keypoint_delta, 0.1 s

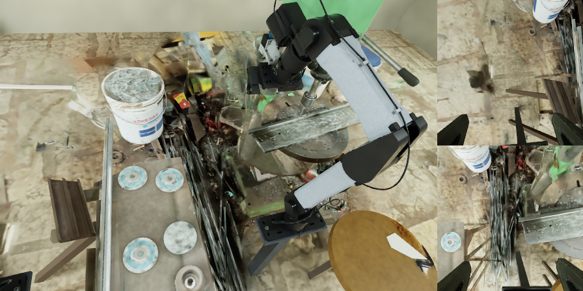R 182 424 577, -14 89 44, 96 0 29, 92. L -548 432 367, -10 88 47, 98 1 19, 92. Camera 739, 10 76 65, 99 -13 0

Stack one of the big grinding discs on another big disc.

L543530513509508476505498511
